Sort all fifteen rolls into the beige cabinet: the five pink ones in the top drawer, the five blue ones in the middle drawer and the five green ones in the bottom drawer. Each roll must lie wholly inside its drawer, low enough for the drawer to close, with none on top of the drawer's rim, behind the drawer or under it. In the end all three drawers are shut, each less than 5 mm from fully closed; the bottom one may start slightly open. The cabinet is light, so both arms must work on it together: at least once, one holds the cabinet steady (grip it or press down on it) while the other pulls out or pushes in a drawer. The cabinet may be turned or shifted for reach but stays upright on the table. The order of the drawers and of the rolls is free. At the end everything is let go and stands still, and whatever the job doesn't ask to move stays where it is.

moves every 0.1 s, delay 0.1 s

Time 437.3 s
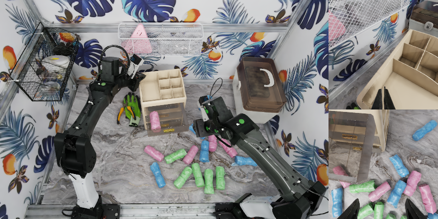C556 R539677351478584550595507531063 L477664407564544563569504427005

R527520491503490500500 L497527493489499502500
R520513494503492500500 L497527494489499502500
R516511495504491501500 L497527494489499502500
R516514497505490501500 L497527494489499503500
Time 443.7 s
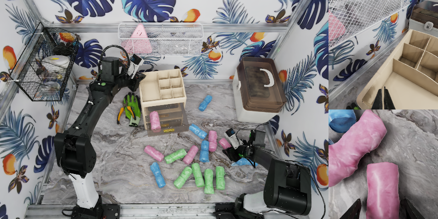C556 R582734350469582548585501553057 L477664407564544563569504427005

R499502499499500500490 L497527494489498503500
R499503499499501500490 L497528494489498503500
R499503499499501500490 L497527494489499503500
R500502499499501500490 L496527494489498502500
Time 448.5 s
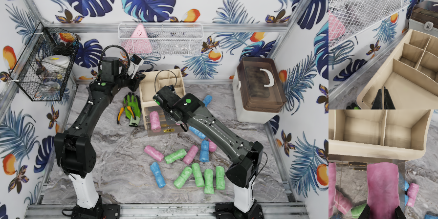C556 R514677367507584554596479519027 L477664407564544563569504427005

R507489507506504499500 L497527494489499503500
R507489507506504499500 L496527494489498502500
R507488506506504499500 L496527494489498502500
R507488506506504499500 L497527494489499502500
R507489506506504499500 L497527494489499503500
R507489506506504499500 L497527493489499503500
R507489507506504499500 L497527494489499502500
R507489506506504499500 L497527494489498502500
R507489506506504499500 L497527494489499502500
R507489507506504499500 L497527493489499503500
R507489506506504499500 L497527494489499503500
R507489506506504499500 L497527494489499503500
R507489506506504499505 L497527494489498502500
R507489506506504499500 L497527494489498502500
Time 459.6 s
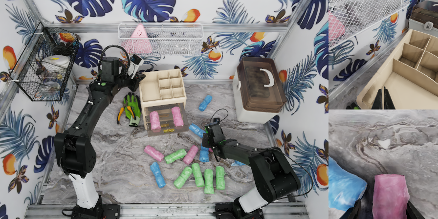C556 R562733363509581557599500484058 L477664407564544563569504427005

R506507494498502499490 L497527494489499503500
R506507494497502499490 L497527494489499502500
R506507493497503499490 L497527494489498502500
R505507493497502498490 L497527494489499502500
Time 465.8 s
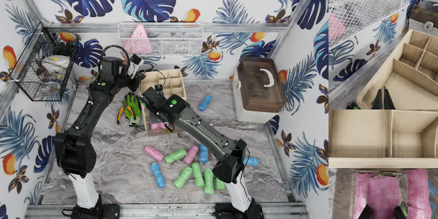C556 R497678367495583555599495515027 L477664407564544563569504427005

R500486500503500503500 L496527494489498502500
R501486500503500503500 L497527494489499502500
R501486500503500503500 L497528494489499502500
R501486500503500503500 L497527494489499502500
R501486500503500503500 L497527494489498503500
R501486500503500503500 L497527494489498503500
R501487500503500503500 L497527494489499502500
R501489500503500502500 L496527494489498502500
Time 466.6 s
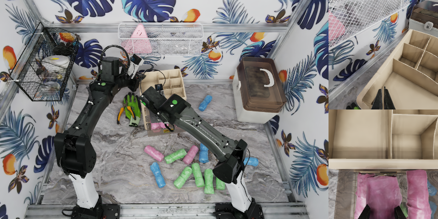C556 R497676367494582556599497515027 L477664407564544563569504427005

R500494500 L497527494489498502500
L497527494489499503500
R499502500 L497527494489499502500
R499503500 L496527494489498502500
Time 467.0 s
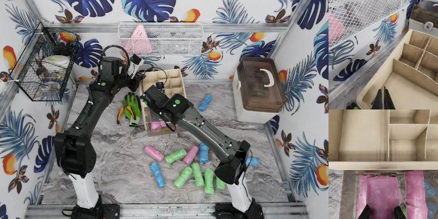C556 R497674368493581558599499515027 L477664407564544563569504427005

R499505502 L497527494489499502500
R498508503501500499500 L497527494489499503500
R498515504 L497527494489499502500
R499520503 L497527494489499502500
R499523503 L497527494489499502500
R499523503 L497527494489498503500
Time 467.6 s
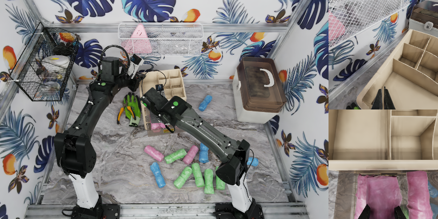C556 R497679368494582557599497514027 L477664407564544563569504427005

R499522505 L497527494489498503500
R498521506 L497527494489498503500
R497517507503500502500 L496527494489498502500
R497514506 L496527494489498502500
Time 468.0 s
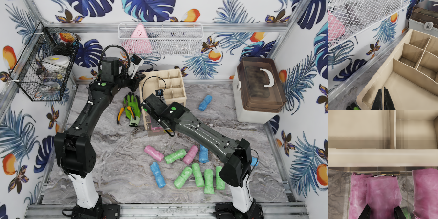C556 R497687368494582558599497514027 L477664407564544563569504427005

R498508505 L496527494489498502500
R499503504 L496527494489498502500
R500501503501499500514 L496527494489498502500
R501501501500499499512 L497527494489499502500
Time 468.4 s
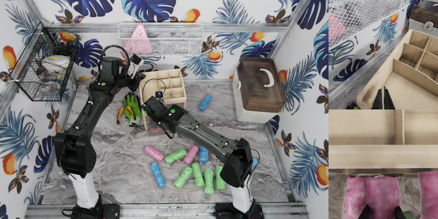C556 R496688369492580559599499514031 L477664407564544563569504427005

R502502501500499499507 L497527494489499502500
R502503501 L497527494489499502500
R502503500 L497527494489499503500
R503504500 L497527494490498503500
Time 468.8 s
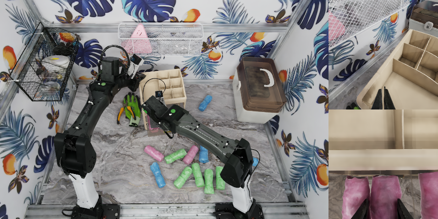C556 R496687369492580560599500514039 L477664407564544563569504427005

R503499499 L497527494489498503500
R503493499 L497527494489499502500
R503478497 L496527494489498502500
R503465496 L496527494489498502500
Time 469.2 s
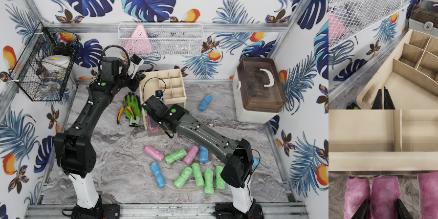C556 R495684369491579561599501514039 L477664407564544563569504427005

R507470492498501496500 L497527494489499502500
R511488489496503493500 L497527494489499502500
R518511476493505490506 L497527494489499502500
R522518467492507490506 L497527494489499503500
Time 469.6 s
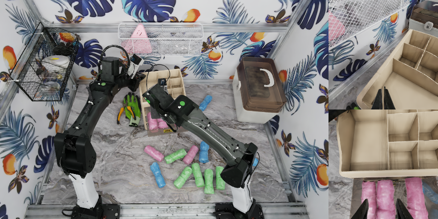C556 R497667368489576565599504512041 L477664407564544563569504427005

R523515467494508492500 L497527494490498503500
R529507465497510495500 L497527494489498503500
R532504465499513497500 L497527494489499502500
R535507463499514497500 L496527494489498502500
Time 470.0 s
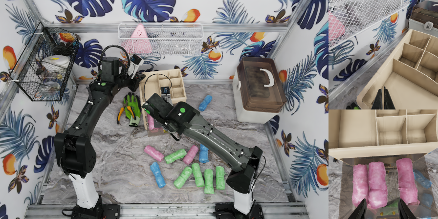C556 R504669357497578563600500505044 L477664407564544563569504427005

R525509473499511497500 L496527494489498502500
R525518476499513497500 L497527494489499502500
R527526475499515496500 L497527494489499502500
R531532470498516496500 L497527494489499502500
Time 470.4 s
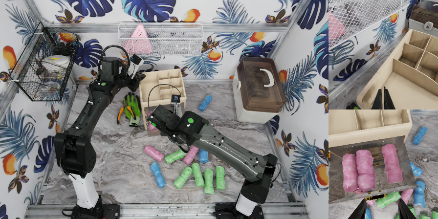C556 R511670348503577564600500494044 L477664407564544563569504427005

R524524478499513497500 L497527494489498503500
R524526483499514497500 L497527494489498503500
R524533486499516497500 L497527494489499503500
R527543483498518496500 L496527494489498502500
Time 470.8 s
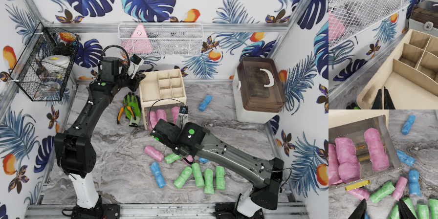C556 R518677341511577562598500482044 L477664407564544563569504427005

R520535487498514497500 L496527494489498502500
R518534492499514498500 L497527494489499502500
R518536495499515499500 L497527494489499502500
R521544495498517498500 L497527494489499502500
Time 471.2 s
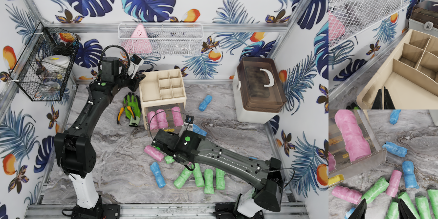C556 R522686338518578559596500471044 L477664407564544563569504427005

R517536496498513498500 L497527494489498503500
R516538499498514498500 L497527494489498503500
R517542502497515498500 L497527494489499503500
R519547502495515497500 L496527494489498502500
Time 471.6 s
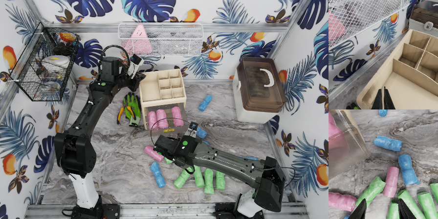C556 R526696337524579557590503457044 L477664407564544563569504427005

R516544501495513496500 L496527494489498502500
R512541499494510496500 L497527494489499502500
R510537498494508497500 L497527494489499502500
R511536497494507496500 L497527494489499502500
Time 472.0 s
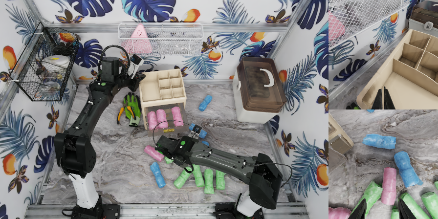C556 R529704339529579554585504448044 L477664407564544563569504427005

R512534496493506495500 L497527494489499503500
R511531495493505495500 L497527494489498503500
R511526495493504495500 L497527494489498503500
R511525494493503494500 L497527494489499502500
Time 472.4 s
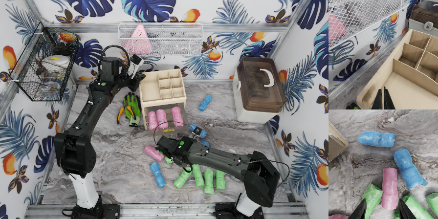C556 R530709340530580552583506444044 L477664407564544563569504427005

R510526493493502494500 L496527494489498502500
R511528493493502493500 L496527494489498502500
R511529493493502493500 L497527494489499502500
R511526493493502493500 L497527494489499502500
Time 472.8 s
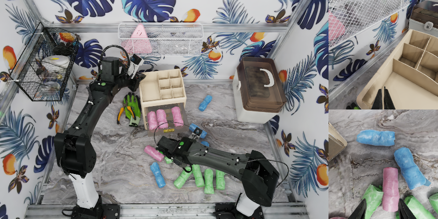C556 R530711340530580552582506444044 L477664407564544563569504427005

R511523493493501493500 L497527494489499502500
R512520492493501493500 L497527494489499503500
R512519492493501493500 L497527494490498503500
R512518492493501493500 L497527494489498503500
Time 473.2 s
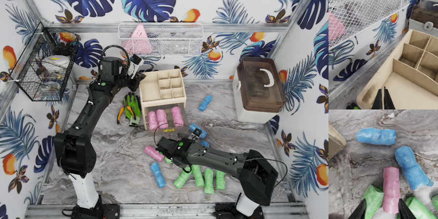C556 R529712340530580552582506444044 L477664407564544563569504427005

R512518492493501493500 L497527494489499502500
R512518491492501493500 L496527494489498502500
R513518491492501493500 L496527494489498502500
R513518491492501493500 L497527494489499502500
R513518491493501493500 L497527494489499502500
R513517491493501492500 L497527494489499502500
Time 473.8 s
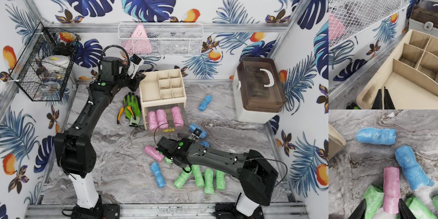C556 R529713340530580552582507443044 L477664407564544563569504427005

R512517491493501492500 L497527494489499503500
R512516492493501493500 L497527494489498503500
R512516492493501493500 L497527494489498503500
R512517492493501493500 L497527494489499502500
R512517492493501493500 L496527494489498502500
R512516492493501493500 L496527494489498502500
R512517492493501493500 L497527494489499502500
R512516492493501493500 L497527494489499502500
R512517491493501493500 L497527494489499502500
R512517491493501493500 L497527494489498503500
R512516492493501493500 L497527494489498503500
R512517491493501492500 L497527494489498503500
R512516491493501493500 L496527494489498502500
R512516492493501493500 L496527494489498502500
R512517492493501492500 L496527494489498502500
R513521491493501493500 L496527494489499502500
R514526490493501493500 L496527494489499502500
R516536488493502492500 L497527494489499502500
R517544487493502493500 L497527494489498503500
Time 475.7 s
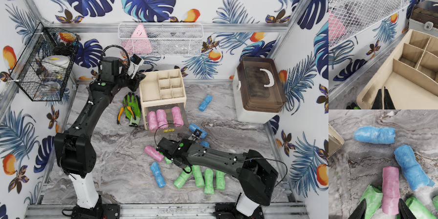C556 R530715340530580552582506443044 L477664407564544563569504427005

R515549489493502493500 L497527494489498503500
R514550491494502494500 L497527494489498503500
R511545494494502495500 L496527494489498502500
R511541495495502496500 L496527494489498502500
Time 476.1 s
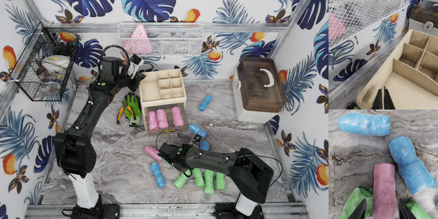C556 R532726338532580550582503443044 L477664407564544563569504427005

R510536495495501496500 L496527494489498502500
R511533494494501495500 L497527494489499502500
R512532493493501494500 L496527494489499502500
R514533491492501493500 L497527494489499502500
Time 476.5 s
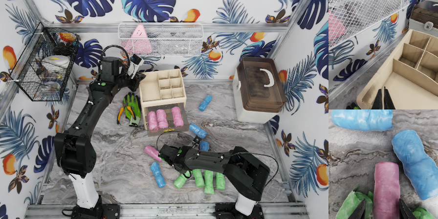C556 R532729340531579553581507442044 L477664407564544563569504427005

R514532488491500493500 L497527494489498503500
R515529487491500493500 L497527494489498503500
R513521489492500494495 L497527494489498503500
R513518490492500494495 L496527494489498502500
